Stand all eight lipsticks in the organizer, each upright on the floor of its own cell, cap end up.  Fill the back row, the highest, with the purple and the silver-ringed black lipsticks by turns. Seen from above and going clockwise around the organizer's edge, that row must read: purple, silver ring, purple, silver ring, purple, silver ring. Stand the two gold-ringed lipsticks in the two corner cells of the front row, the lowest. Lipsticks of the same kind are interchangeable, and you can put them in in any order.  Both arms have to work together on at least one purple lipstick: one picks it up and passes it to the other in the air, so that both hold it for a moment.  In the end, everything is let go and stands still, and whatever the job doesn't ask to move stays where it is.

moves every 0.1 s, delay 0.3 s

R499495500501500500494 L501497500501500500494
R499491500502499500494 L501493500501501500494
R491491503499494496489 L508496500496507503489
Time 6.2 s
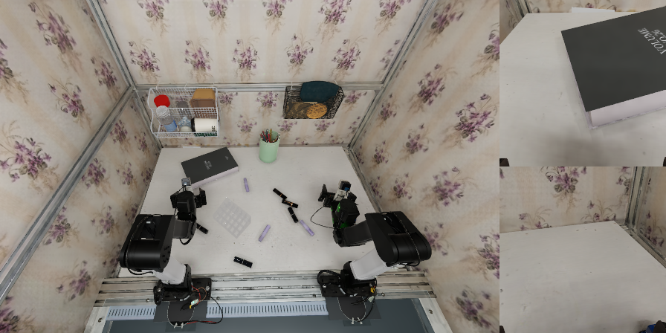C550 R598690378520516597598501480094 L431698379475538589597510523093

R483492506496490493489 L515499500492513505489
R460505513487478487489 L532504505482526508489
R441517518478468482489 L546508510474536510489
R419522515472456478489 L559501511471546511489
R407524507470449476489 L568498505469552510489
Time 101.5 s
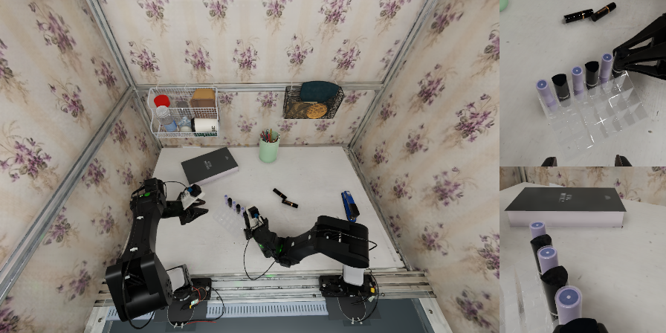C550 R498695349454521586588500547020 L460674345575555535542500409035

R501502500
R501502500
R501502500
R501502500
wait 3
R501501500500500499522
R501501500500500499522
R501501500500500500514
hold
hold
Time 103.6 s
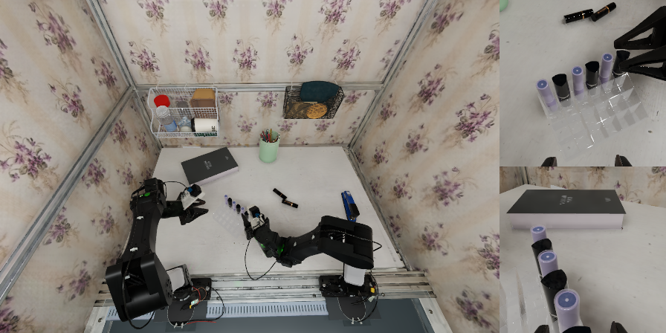C550 R499690349453519586588502548041 L460674345575555535542500409035

R501462493502493496500
R496483500500491481500
R494510521494490464500
R495526539490490454500
R509537547483490449500
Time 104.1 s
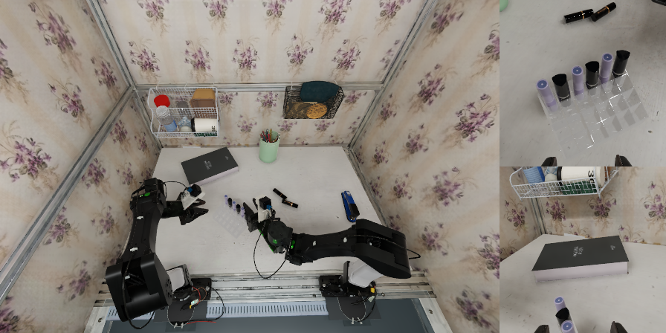C550 R501668347448507585585513551041 L460674345575555535542500409035

R519550544476489446500
R536559531468487447500
R549559520461486450500
R564552503455485457500
R571543490450486464500
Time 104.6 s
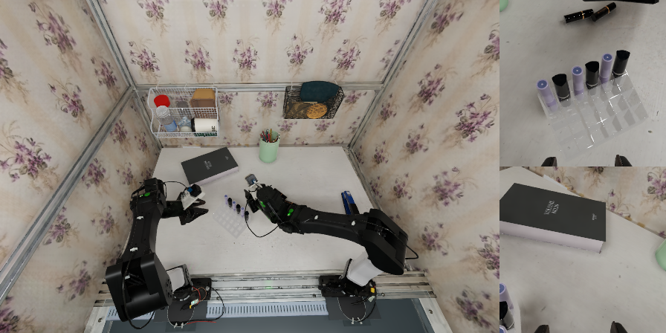C550 R502674367456544578580481556041 L460674345575555535542500409035

R572529483451489474500
R569516481453493482500
R556505492465497490500
R544498504476501496500
R526504503484500498500
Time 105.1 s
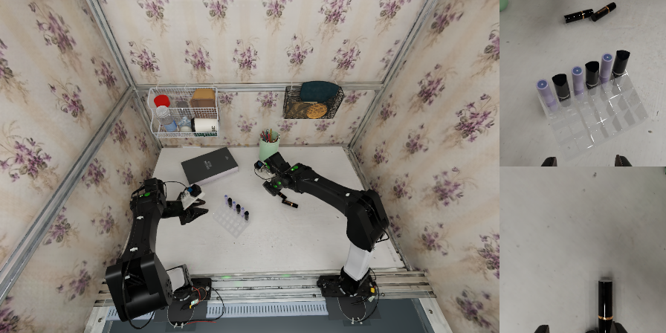C550 R527688380481589541567482572041 L460674345575555535542500409035

R513511501488499498500
R503518494489497497500
R499519492490496497500
R497514492492496498500
R496508493495497499500
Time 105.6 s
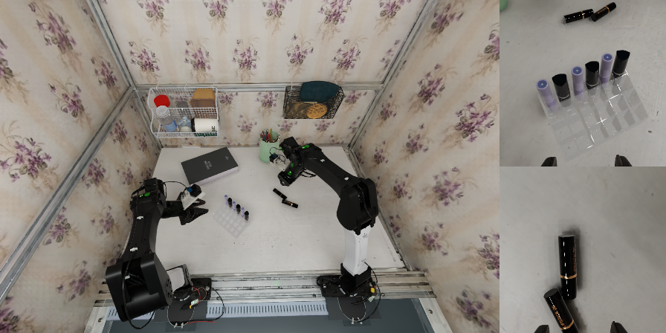C550 R542691386488597519571495570041 L460674345575555535542500409035

R496501494497497500500
R496497495498497500500
R496496495498497500500
R496496495498497500500
R496496495498497500500
